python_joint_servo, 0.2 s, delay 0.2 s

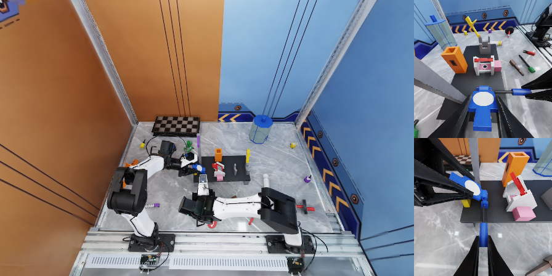R joints 78 115 75 -28 55 64, 225 78 87, 85 3 -52, 4 -100 0, 13. L joints -8 98 56 -24 62 68, 319 114 119, 8 -90 -42, -100 -5 -8, 40. Camera -131 52 897, 64 1 -77, 1 -100 -1
right.servo_j([1.357, 2.009, 1.307, -0.484, 0.959, 1.122])
right.gripper.move(0.013)
left.servo_j([-0.140, 1.719, 0.971, -0.415, 1.087, 1.195])
left.gripper.move(0.040)

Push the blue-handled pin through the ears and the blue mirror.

right.gripper.move(0.000)
left.servo_j([-0.132, 1.770, 1.022, -0.492, 1.107, 1.196])
left.gripper.move(0.000)
